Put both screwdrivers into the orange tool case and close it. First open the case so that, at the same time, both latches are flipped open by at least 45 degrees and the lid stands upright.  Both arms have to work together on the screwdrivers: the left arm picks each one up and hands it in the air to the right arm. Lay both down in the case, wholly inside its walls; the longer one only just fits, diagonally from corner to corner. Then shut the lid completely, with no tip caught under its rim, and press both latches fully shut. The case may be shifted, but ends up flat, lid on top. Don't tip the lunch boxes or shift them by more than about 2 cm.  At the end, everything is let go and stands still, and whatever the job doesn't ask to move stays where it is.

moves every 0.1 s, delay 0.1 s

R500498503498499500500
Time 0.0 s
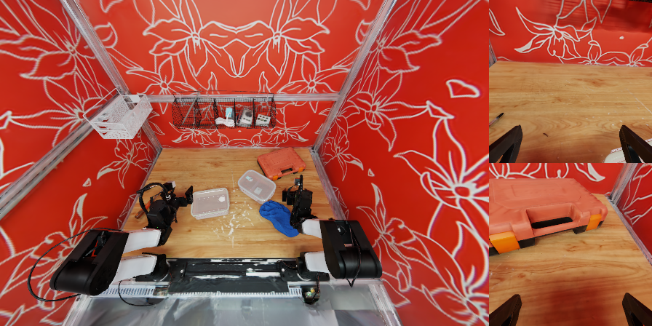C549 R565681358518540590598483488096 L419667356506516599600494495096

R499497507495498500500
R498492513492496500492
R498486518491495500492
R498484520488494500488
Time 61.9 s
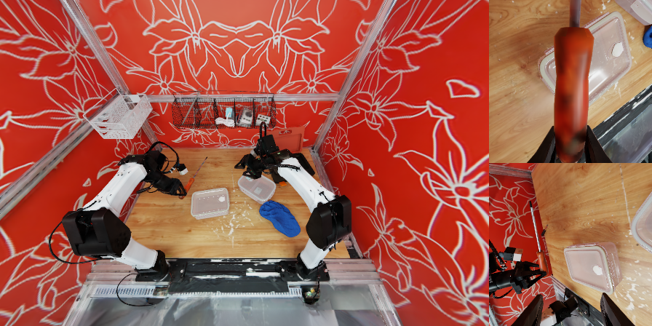C549 R491638360426563522562578487053 L435660337548588500583455468027

L585479520492493478490
L585477521492494478490
L585476521492495478490
L585475520492495478490
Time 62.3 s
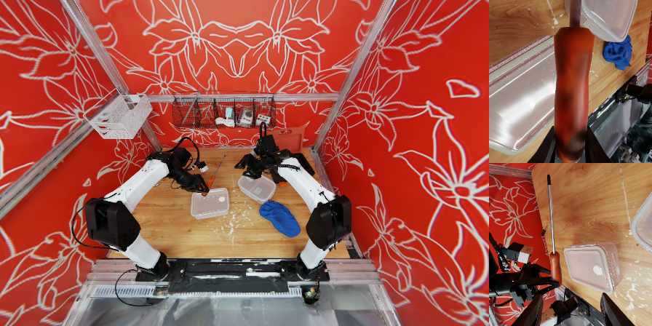C549 R491638360426563522562578487053 L462658340561579492575439476027

L570475518494496480490
L554476516496496483490
L532478512498497487490
L517480511500497490490
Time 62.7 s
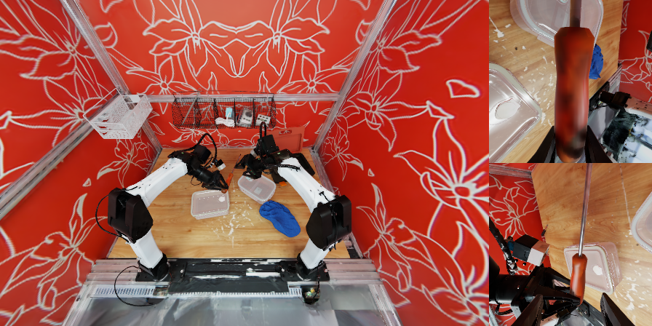C549 R491638360426563522562578487053 L481655343571569488568428483027

L509482508502498492490
L506484507503500494490
L505485506503500494490
L504485505503501494490
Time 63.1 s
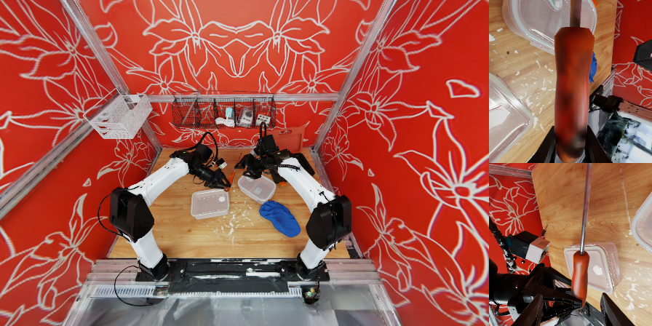C549 R491638360426563522562578487053 L482654344572568488566427485027

L504487504503501495490
L502490503502501497490
L501495503
L499498501
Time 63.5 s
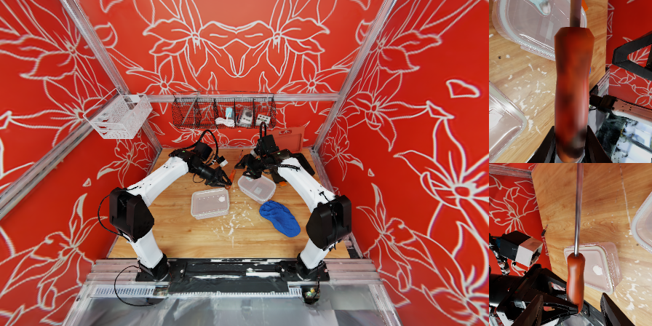C549 R491638360426563522562578487053 L484650345575565489563424483027

L498502500
L498503500
L499503499
L499503499
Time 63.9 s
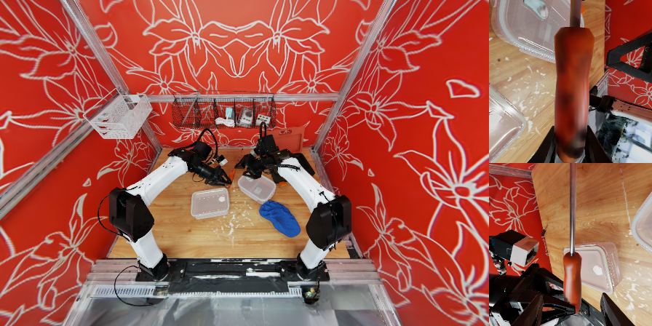C549 R491638360426563522562578487053 L483650345575565490563424482027

L500502499
L500502499
hold
hold
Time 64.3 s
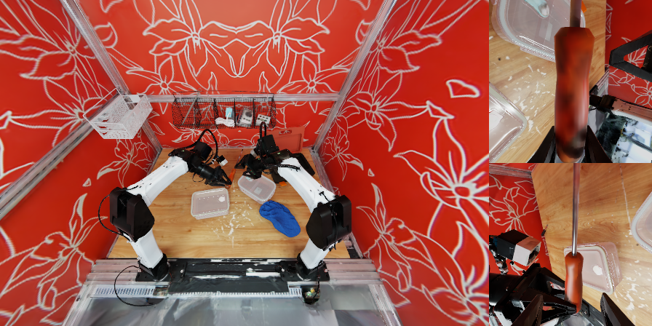C549 R491638360426563522562578487053 L483651345575565489563424483027

hold
R496504500500501500500
R492507501
R486514502502503500500
R479522502502503500500
R479524503501503499500
R482518507501503500500
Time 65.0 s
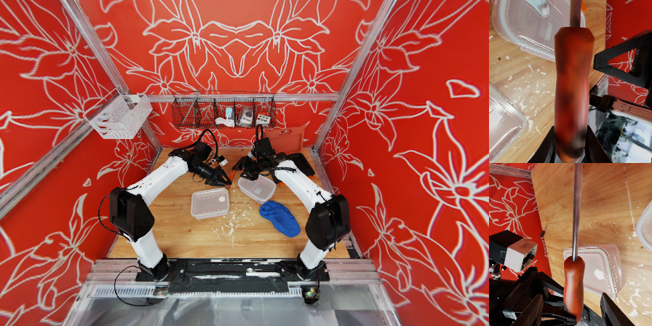C549 R485643359426563523562577488053 L483651345575565489563424483027

R486513509501503501500
R490513507500503500500
R493511503500502500492
R496509501499502500492
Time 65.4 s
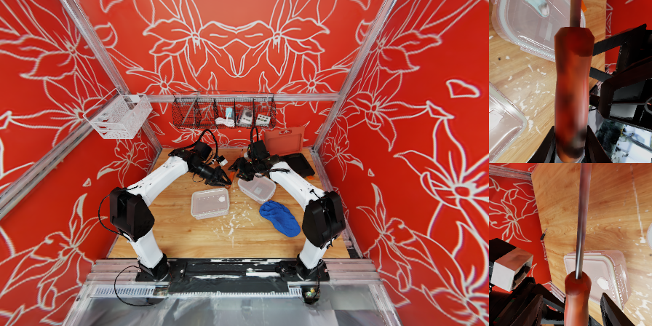C549 R482645361426562525562578488051 L483651345575565489563424483027

R498508500499502500484
R499507500499501500484
R499508499499501499484
R498505499499500500484
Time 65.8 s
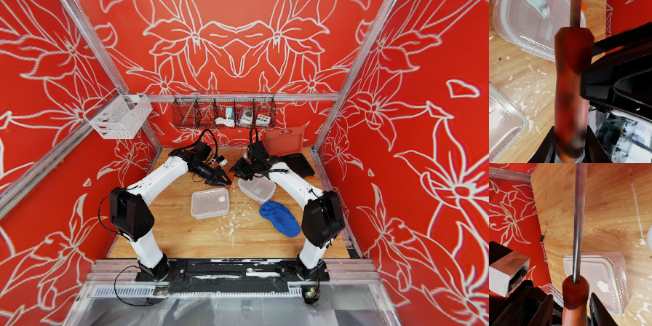C549 R482646362427563526562577487028 L483651346575565489563424483027

R497503498499500501484
R497502498500500501485
R497501498500500501492
R498500498500500500492
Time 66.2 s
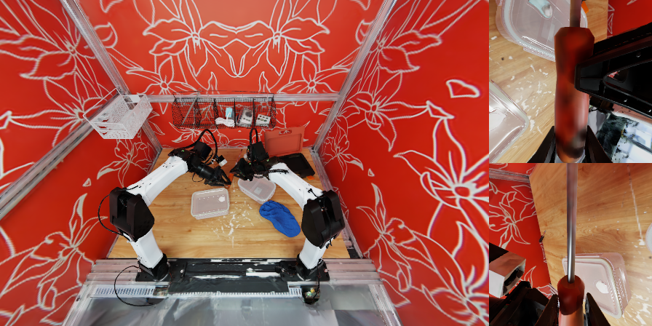C549 R482647362426562526561578487025 L482651346574566489564425483027

R499500499500500500492 L501498500501500498525
L501498500501500498525
L501498500500500499517
R502498502 L500500498
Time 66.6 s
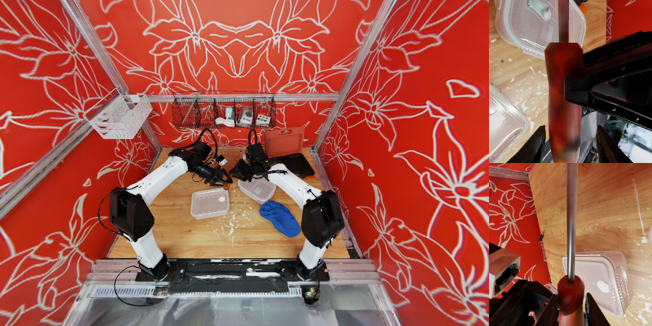C549 R480647361426563525562578487025 L483651346575565490563424482051

R504497503 L499501497
R503498503 L499501497
R502498502 L499501498
R501498501 L494497498
R501498501 L490493499
R501498501 L478483501502500499500
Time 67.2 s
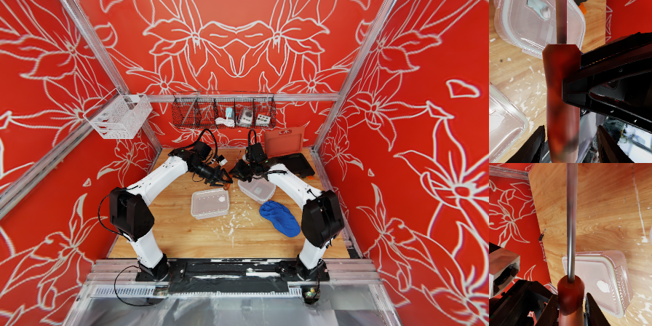C549 R480647361426563525562578487025 L482651345575565489563424484051

R501498501 L467473505506501497500
R507499504500501499490 L452473508512504498500
R512500507499502498490 L444475506517508500500
R528503516496506496490 L432488504522513507500
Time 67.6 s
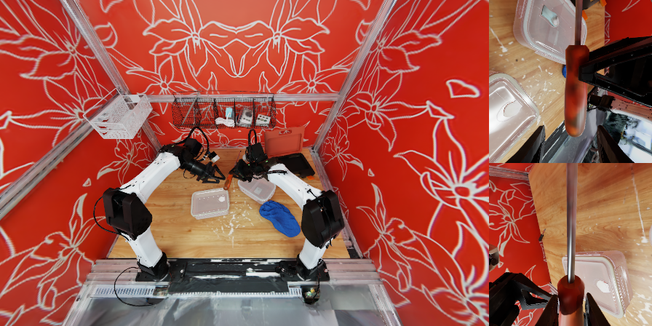C549 R482647361427563526562577486025 L469646350576565494563425479051

R541506522493509494490 L422498503525518514500
R554508529491511492490 L420507503527518520500
R560512530489512490490 L424512502527518523500
R561516528487512489490 L433515501520517525500
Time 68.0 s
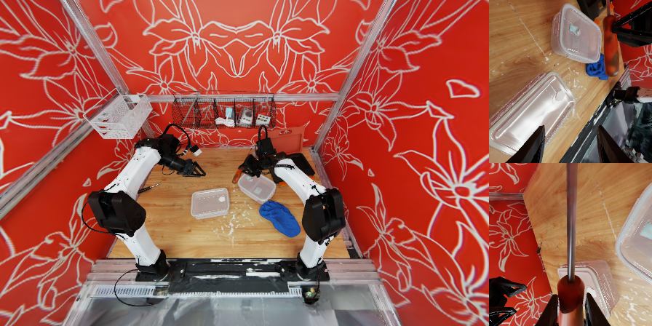C549 R497648372434568532562573473025 L446646354567574504568441456051

R561518525486511489490 L440512501515515525500
R560519523485511489490 L431511504514514530500
R561520521485511489490 L419514508516514534500
R558523519485510490490 L405519510513514540500
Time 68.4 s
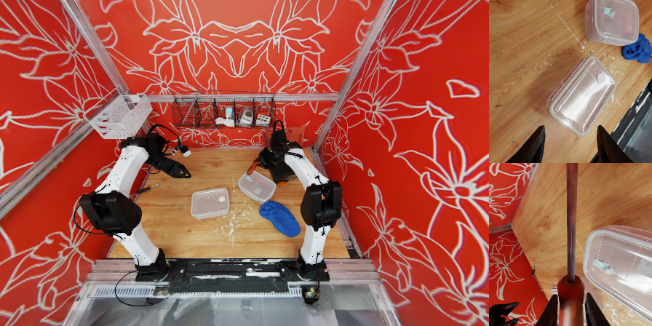C549 R517652385446577534563564456025 L426649357548587512573468440051

R556526516485509491490 L399520512510514543500
R552531514485508491490 L398520514503516542500
R549534512486508492490 L399523516496517540500
R545538511487507493490 L404532515490516535500
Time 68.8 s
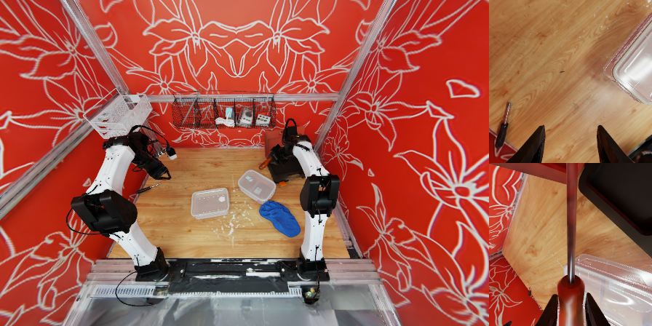C549 R535659395456584532561554442025 L396654361515597517572501431051

R542540510488506494490 L410538508487516531500
R540541511489505494490 L422540504486515525500
R539542511490505494490 L429539505486515520500
R531535507491504495490 L434543509487514515500
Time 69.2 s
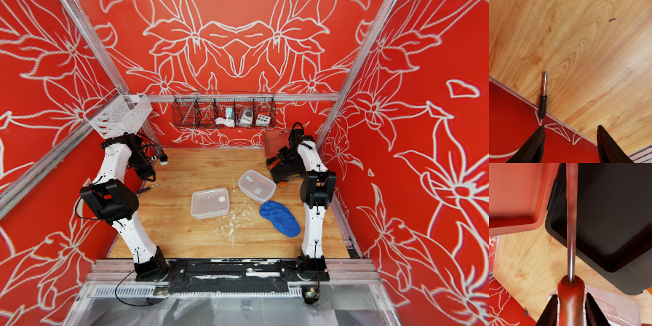C549 R549671402464589529558546433025 L375663360494600502560506421051

R524528503492502496490 L425559519488512513500
R500500500500500500490 L500500500500500500500
R500500500500500500490 L500500500500500500500
R499498498 L488500506
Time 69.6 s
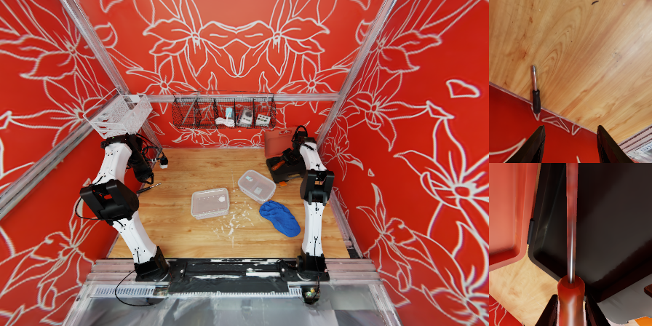C549 R555678405467590528557542430025 L379662358496600500557502418051

R500493498 L484502505500499504500
R498494497 L490504501498500503500
R498494497 L493505499497501502500
R498494496 L494505499497501502500
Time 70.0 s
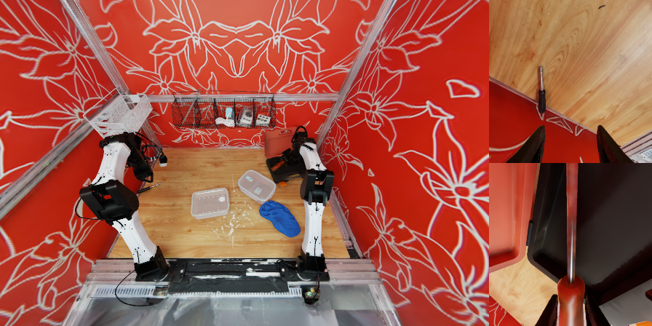C549 R555678405467590529557543430025 L377661359495600502558505419051

R497494496 L494505500497501502500
R498494496 L494505500497500502500
R499494496 L495504499497500502500
R499495497 L496503497497500502500
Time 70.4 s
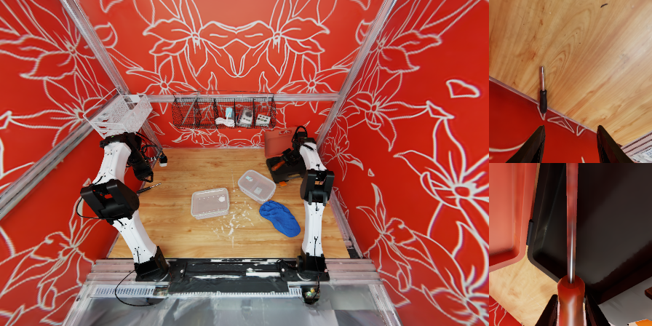C549 R555678405467590528557543430025 L376662360494600502558505418052

R499496498 L497502497
R499496499 L499502498
R500497500 L500502499
R499498500 L500502499
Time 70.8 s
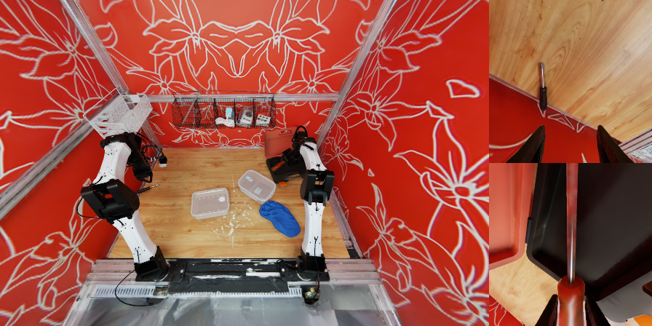C549 R555677404467590527557542429025 L375662359492600500557505418052

R499498500 L500503500
R499498500 L500503500
R500498500 L500503500
R501503500 L501509500
R502508500499499500490 L501515500
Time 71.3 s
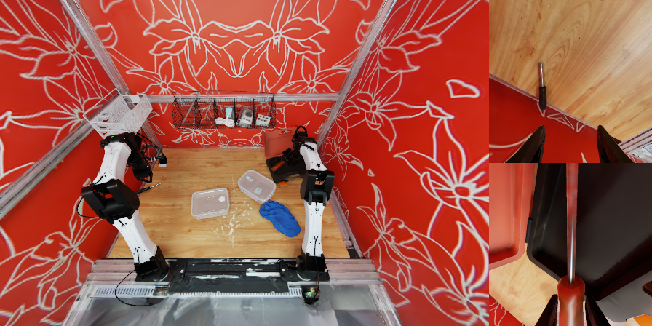C549 R555677404467590527557542430025 L375662359492600500557505418052

R503516500 L501529499
R505523500498499500490 L502538499500501501500
R500500500500500500490 L500500500500500500500
R500500500 L500500500
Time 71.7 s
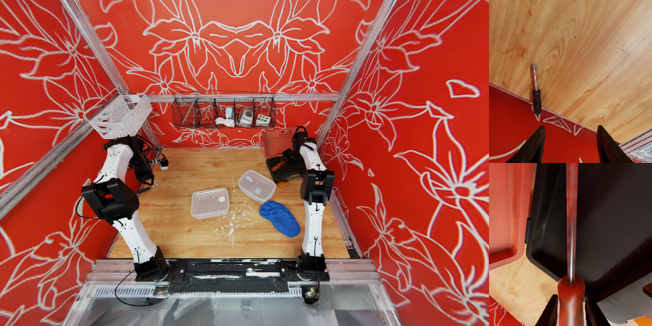C549 R555678404467590527557542429025 L376672356494600493557497418052

L498479507505500502500
L501481500504500501500
L502485496
L502485497
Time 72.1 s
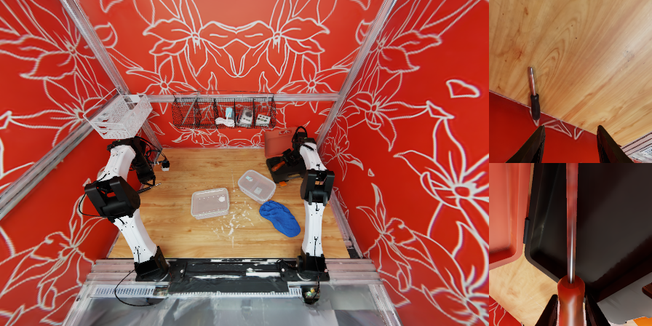C549 R555678404467590527557542429025 L375670358493600495557499418052

L502486498503500501500
L501486498503500501500
L501487498503500501500
L501487499503500501500
